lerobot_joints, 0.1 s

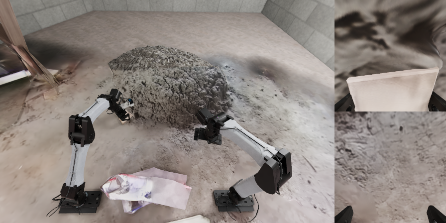R joints 30 90 77 -72 7 43, 266 -268 153, 15 -5 -99, -23 -97 2, 94. L joints -11 144 127 -58 13 38, 529 257 34, 20 -26 -94, -78 -63 1, 85. Camera -94 -36 872, 62 -2 -79, -1 -100 1
{"right_j1.pos": 30.3, "right_j2.pos": 89.9, "right_j3.pos": 77.4, "right_j4.pos": -71.7, "right_j5.pos": 7.2, "right_j6.pos": 43.4, "right_grip.pos": 100, "left_j1.pos": -11.1, "left_j2.pos": 143.8, "left_j3.pos": 126.9, "left_j4.pos": -58.1, "left_j5.pos": 13.1, "left_j6.pos": 37.6, "left_grip.pos": 90}

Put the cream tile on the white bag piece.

{"right_j1.pos": 30.3, "right_j2.pos": 89.9, "right_j3.pos": 77.4, "right_j4.pos": -71.7, "right_j5.pos": 7.2, "right_j6.pos": 43.4, "right_grip.pos": 99, "left_j1.pos": -10.4, "left_j2.pos": 138.9, "left_j3.pos": 125.8, "left_j4.pos": -62.4, "left_j5.pos": 13.8, "left_j6.pos": 38.0, "left_grip.pos": 47}
